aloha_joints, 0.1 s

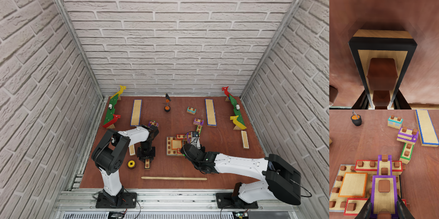R joints 59 81 39 -13 43 43, 263 -95 110, 79 1 -61, 1 -100 0, 31. L joints -30 105 59 -58 7 -31, 205 164 17, -27 0 -96, 4 -100 -1, 31. Camera -118 65 903, 63 0 -78, 0 -100 0
[-0.517, 1.827, 1.032, -1.004, 0.123, -0.542, 0.33, 1.021, 1.405, 0.688, -0.231, 0.748, 0.758, 0.33]

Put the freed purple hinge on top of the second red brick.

[-0.519, 1.824, 1.025, -0.973, 0.121, -0.552, 0.48, 1.015, 1.416, 0.682, -0.214, 0.740, 0.756, 0.00]
